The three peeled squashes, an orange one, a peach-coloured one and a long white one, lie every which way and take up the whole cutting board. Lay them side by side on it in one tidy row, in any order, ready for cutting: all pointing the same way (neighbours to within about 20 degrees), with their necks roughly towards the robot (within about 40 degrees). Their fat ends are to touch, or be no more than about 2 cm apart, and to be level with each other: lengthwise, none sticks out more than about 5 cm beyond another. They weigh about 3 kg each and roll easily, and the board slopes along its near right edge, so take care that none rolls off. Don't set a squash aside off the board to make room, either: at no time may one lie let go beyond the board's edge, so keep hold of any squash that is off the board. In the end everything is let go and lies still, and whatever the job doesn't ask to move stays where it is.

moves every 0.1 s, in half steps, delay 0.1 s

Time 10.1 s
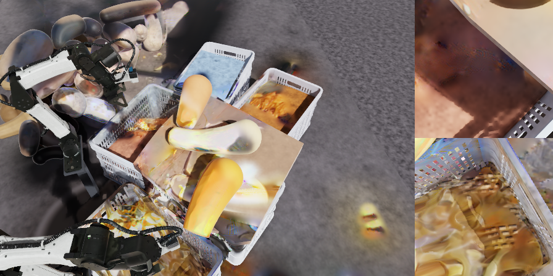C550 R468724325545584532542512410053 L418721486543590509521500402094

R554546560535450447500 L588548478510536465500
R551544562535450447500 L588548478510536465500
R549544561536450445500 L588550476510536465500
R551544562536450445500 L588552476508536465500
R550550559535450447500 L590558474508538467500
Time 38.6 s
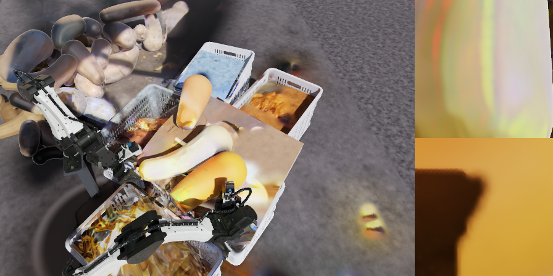C550 R519757398501531595600498500042 L430754427571569516532489406094

L507436600491444487500
L522444616489440485500
L527450621487438485500
L533454619486440482500
L539454612484440482500
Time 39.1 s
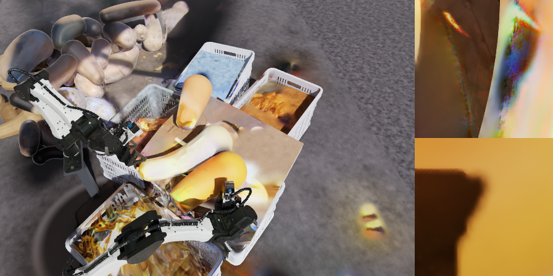C550 R519757398501531595600498500042 L435746443568567531557480420094

L548466608484442480500
L556484602484442482500
L567510600485442484500
L582516596484442480500
L589516591483444475500
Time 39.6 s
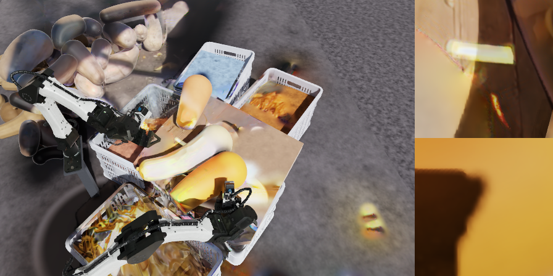C550 R519757398501531595600498500042 L444746460560566545576471441094

L592514590482446473500
L587522584486452474500
L584530580488456474500
L568538568491466479500
L556540559492474482500
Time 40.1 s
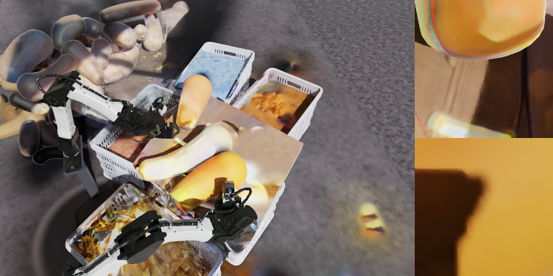C550 R519757398501531595600498500042 L462755475551566555586462466094

L542528547494480484500
L536518537495482485500
L529504525495486485500
L520498521497488487500
L512496519496488489500
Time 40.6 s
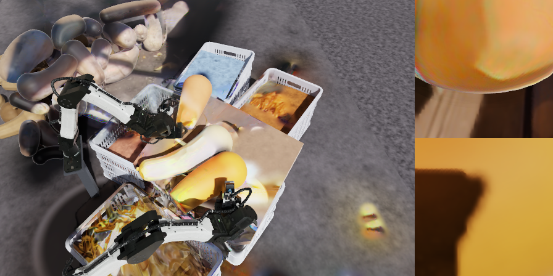C550 R519757398501531595600498500042 L467760479551565556586459470094

L508496520496488491500
L506498520496488491500
L506498520498488491500
L504498517497490493500
L504500511499492496500
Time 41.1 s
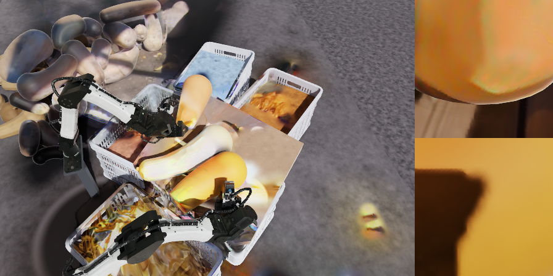C550 R519757398501531595600498500042 L467760481551565557586455474094

L501498506
hold
hold
L497500503
L497500503
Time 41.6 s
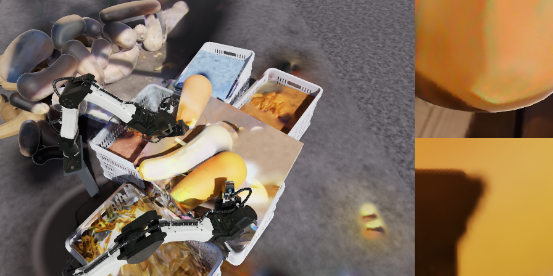C550 R519757398501531595600498500042 L468760481551564557585454476094

hold
hold
hold
hold
hold
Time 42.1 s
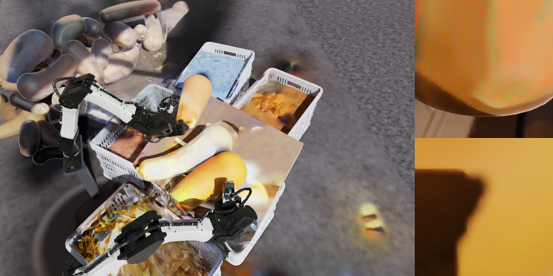C550 R519757398501531595600498500042 L468760482550564558586454476094

L503506513
L506510526501500502500
L510512537
L514512538
L517508531
L524506522498508500500
L525508516498510501500
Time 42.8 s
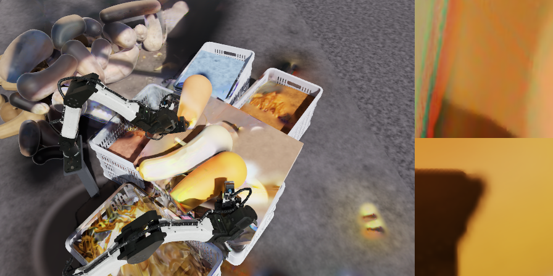C550 R519757398501531595600498500042 L468762490547563561587456479094

L525508516498508501500
L518510512498508501500
L512512511497508503500
L508514510497508503500
L508514510497508503500
